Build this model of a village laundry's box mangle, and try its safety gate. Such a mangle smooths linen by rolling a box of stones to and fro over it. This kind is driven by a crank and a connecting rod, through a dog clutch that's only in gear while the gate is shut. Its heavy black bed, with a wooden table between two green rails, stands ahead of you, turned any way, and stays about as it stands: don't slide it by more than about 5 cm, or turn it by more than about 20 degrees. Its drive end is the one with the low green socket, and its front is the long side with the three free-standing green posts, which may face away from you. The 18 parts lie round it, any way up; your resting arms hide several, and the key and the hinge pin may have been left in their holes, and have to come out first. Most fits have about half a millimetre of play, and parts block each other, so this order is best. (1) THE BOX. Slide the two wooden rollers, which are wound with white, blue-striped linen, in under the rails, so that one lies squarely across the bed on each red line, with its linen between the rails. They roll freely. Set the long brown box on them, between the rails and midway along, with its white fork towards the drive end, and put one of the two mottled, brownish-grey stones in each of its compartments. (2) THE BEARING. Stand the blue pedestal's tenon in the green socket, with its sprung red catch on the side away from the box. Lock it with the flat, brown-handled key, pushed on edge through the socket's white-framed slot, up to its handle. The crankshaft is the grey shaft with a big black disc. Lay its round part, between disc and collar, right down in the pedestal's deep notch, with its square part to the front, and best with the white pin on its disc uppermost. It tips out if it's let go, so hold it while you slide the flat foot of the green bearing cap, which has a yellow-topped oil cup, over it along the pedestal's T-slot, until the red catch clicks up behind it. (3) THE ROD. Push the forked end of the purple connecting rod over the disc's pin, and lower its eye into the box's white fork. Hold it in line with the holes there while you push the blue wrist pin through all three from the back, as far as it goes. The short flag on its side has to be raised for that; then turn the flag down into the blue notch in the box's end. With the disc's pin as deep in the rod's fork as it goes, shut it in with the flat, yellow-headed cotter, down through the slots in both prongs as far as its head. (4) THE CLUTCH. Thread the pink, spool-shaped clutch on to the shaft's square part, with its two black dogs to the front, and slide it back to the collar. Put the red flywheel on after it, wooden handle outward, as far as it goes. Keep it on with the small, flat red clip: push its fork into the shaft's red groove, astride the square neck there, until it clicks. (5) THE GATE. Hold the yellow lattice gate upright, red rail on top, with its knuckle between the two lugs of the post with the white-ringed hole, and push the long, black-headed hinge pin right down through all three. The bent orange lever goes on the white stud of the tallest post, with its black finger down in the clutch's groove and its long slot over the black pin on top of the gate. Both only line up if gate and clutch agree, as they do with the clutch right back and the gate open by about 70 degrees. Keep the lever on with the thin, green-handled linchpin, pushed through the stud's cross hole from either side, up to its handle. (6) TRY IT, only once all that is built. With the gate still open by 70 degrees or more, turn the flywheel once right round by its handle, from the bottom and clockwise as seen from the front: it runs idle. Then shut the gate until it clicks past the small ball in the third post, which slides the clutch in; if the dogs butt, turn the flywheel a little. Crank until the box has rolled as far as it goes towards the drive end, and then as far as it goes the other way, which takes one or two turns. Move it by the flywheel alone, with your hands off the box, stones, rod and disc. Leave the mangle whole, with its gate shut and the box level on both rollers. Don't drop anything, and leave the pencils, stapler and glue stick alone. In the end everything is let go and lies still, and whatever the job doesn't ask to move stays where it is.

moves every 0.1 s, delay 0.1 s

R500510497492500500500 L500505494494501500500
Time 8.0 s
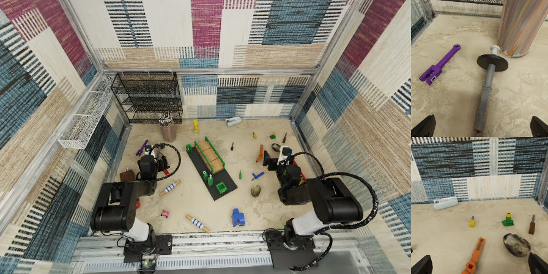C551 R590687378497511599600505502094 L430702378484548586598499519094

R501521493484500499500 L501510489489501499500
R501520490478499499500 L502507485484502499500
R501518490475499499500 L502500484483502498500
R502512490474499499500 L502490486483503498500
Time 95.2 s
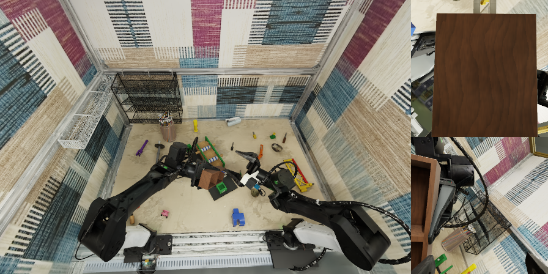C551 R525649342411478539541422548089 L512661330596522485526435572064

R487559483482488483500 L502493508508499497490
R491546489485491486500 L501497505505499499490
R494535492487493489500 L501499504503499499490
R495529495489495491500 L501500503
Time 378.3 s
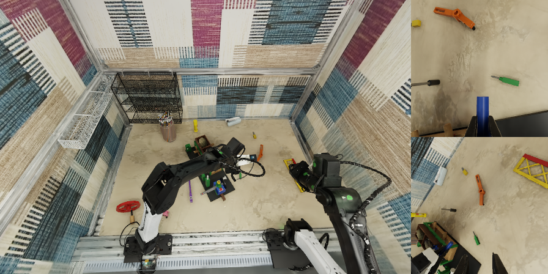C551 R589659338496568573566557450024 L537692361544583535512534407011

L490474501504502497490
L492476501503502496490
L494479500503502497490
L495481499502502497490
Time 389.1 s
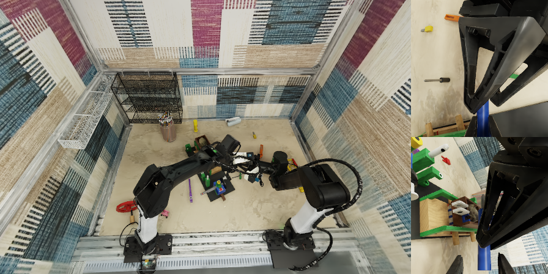C551 R540685364407512534503408540035 L535685362547580537511537408011

hold
hold
hold
R499500499500499500464
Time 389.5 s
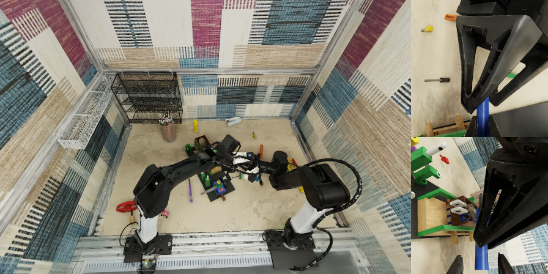C551 R540685364407511534504408540035 L535685362547580537511537408011

R499500499500499500464
R499500499500499500484
R500501499499500500489
R500501499499500500489
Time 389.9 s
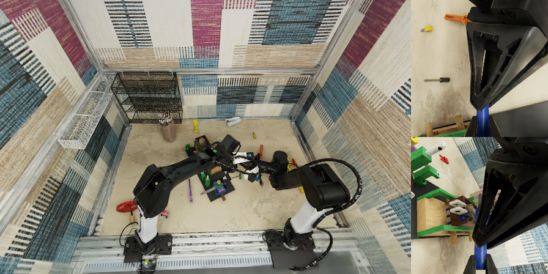C551 R540685364407511534504408540011 L535685362547580537511537408011

R500501499499500500489
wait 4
L500500500500500500514
L500500500500500500512
L500500500500500500510
hold
hold
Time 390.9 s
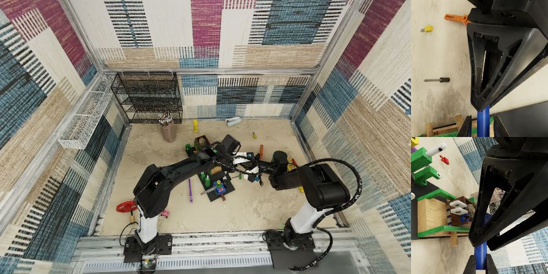C551 R539685364407511534504409540011 L534685362547580537510536407022

hold
L493494495499500501500
L487487489498500502500
L484477487499500501500
L483466486501500499500
L487467490502500497500
L491476494502500498500
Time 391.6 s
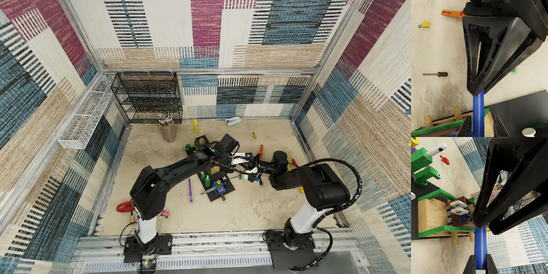C551 R539685364407511534504409540011 L531680359547581536510536407022

L494489496
L495495497
L496495498
L497495498
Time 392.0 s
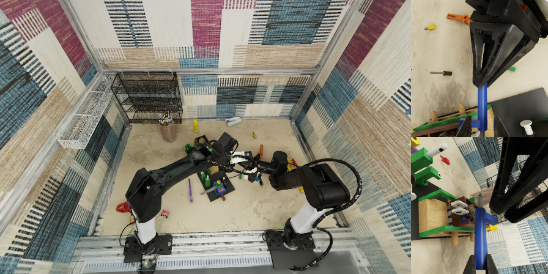C551 R539685364407512534503409541011 L530678358547581536510536407022

L497494499
L498494499
L498494499
L499496500
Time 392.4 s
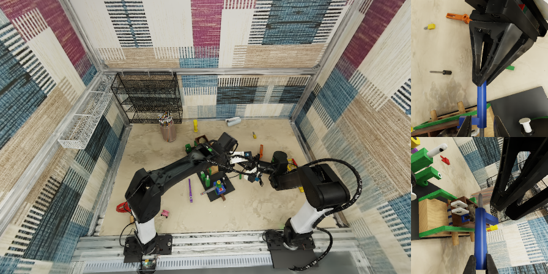C551 R539685364407512534503409541011 L530677358547580537510536407022

hold
L500502500
L500503500
L500502500
L500502500
L500502500
L500502500
L500502500
L500502500
L500502500
L487500493494495501500
L473498485488490502500
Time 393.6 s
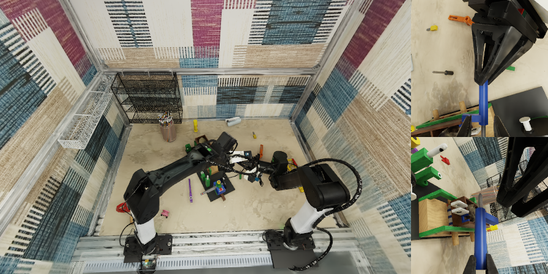C551 R539685364407512534503409541011 L529677357547580537510536407022

L474497485489490502500
L469491481487487501500
L466490477486486501500
L469493479486487502500
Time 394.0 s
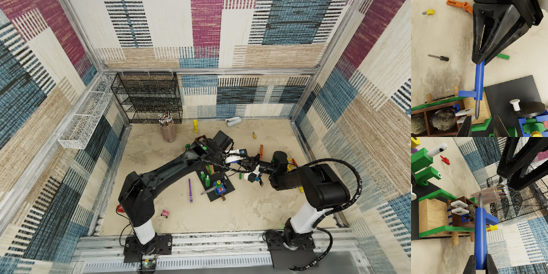C551 R539685364407512534503409541011 L521674353542585533520527406022

L466491478486485501500
L464491476485483501500
L471492479488486500500
L470493479487484499500
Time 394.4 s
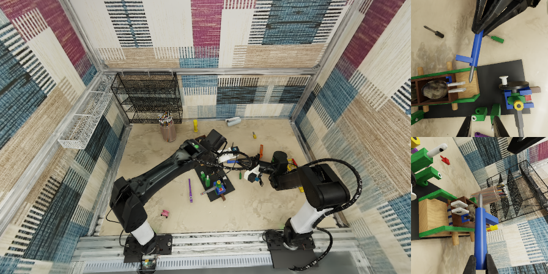C551 R539685364407512534503409541011 L511670348536588530533518407022

L469497479486482499500
L468505479484480500500
L468511480484478500500
L472518482484478500500
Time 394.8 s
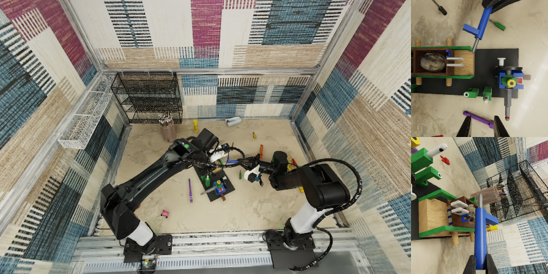C551 R539685364407511534503409540011 L502668344532591527549509414022

L475524484483477500500
L478527486484477500500
L479529487484477500500
L479529486485477500500
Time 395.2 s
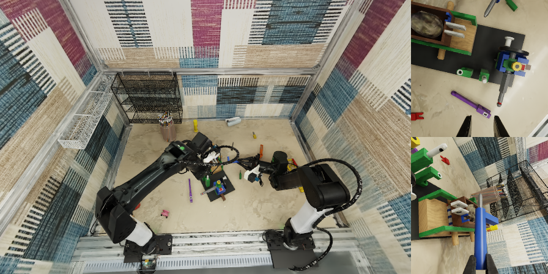C551 R539685364407511534503409540011 L495676341525595520567498426022

L480528486485476500500
L480527486486476501500
L481527486486476501500
L481527486486476502500
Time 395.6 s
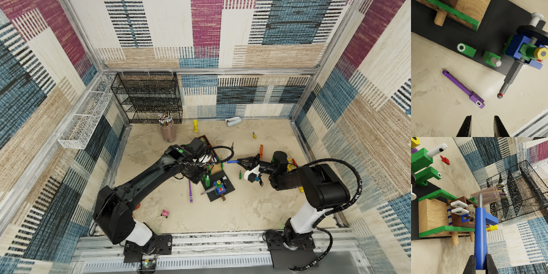C551 R539685364407511534503409540011 L488684337518598512582492443022

L481526485487475502500
L483525487487475502500
L484525488487475503500
L488523492488475503500
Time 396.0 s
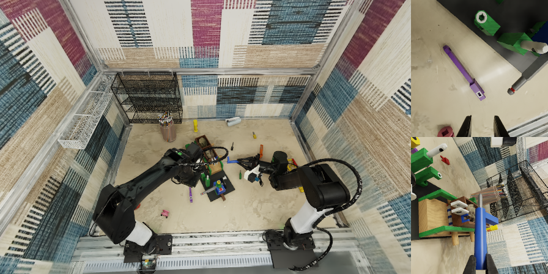C551 R539685364407511534503409540011 L482692334513599504593489465022

L490524494487475504500
L493527497486475505500
L494528500485475506500
L496526502486476506500
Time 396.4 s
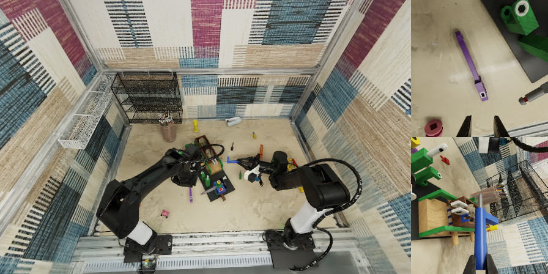C551 R539685364407511534503409540011 L480698335509600497599491488022

L498521504488479506500
L500514505491482505500
L501507503494487503500
L499507500494490503500
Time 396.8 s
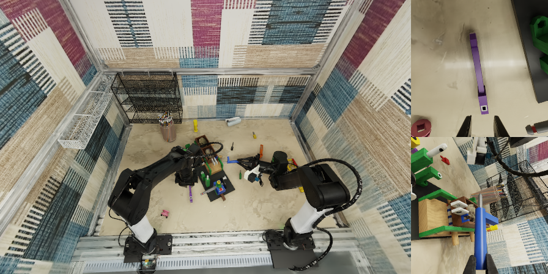C551 R539685364407511534503409540011 L480703337506599491600495504022

L499508499494492503500
L498510500493493503500
L498511500493493503500
L498510501493493503500
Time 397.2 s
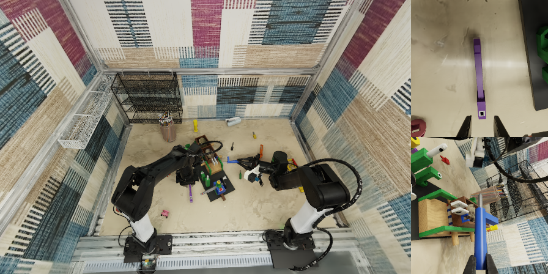C551 R539685364407511534504409540011 L480705338505599488599496512022

L499508500494494503500
L499505498495496503500
L499504496495497502500
L498503495495498502500
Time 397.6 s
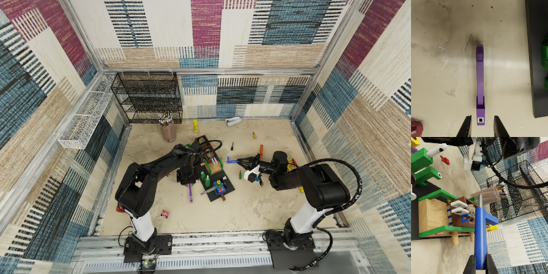C551 R539685364407511534504409540011 L480706340504599487599497515022

L498503495495498502500
L498503495495498502500
L498503494496498502500
L498501495497499502500
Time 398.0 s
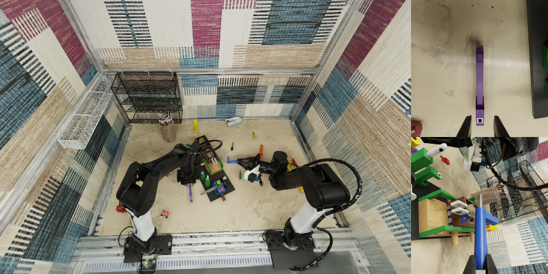C551 R539685364407511534504409540011 L480707339504599485599499516022

L498500496
L499500498
hold
hold
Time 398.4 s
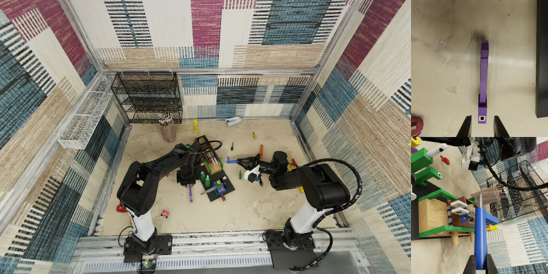C551 R539685364407511534504409540011 L480707338503598483599500517022

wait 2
L503508501501500499500
L506515501502500498500
L506522499502500498500
L504525496
L503520496
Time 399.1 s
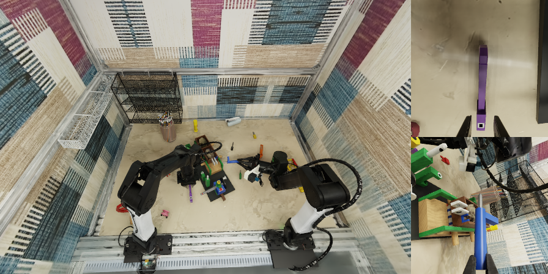C551 R539685364407511534504409540011 L480711338503599483598500518022

L504516498
L504514499
L503515498
L502514496
